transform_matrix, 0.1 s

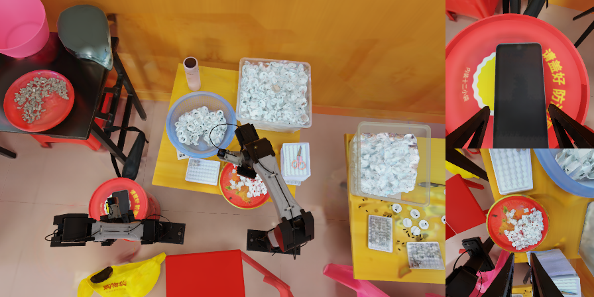R 249 -90 167, 2 8 -100, 98 -22 0, 26. L 63 432 -138, 51 14 -85, 28 -96 1, 91. Camera -16 -22 1238, 30 2 -96, 9 -100 1
right matrix: 0.217 0.976 0.016 0.249 0.973 -0.218 0.081 -0.090 0.082 -0.002 -0.997 0.167; gripper: 0.026
left matrix: 0.816 0.279 0.506 0.063 0.243 -0.960 0.138 0.432 0.524 0.010 -0.852 -0.138; gripper: 0.091

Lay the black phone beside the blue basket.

right matrix: 0.216 0.976 0.016 0.249 0.973 -0.216 0.080 -0.090 0.082 -0.002 -0.997 0.167
left gripper: 0.089
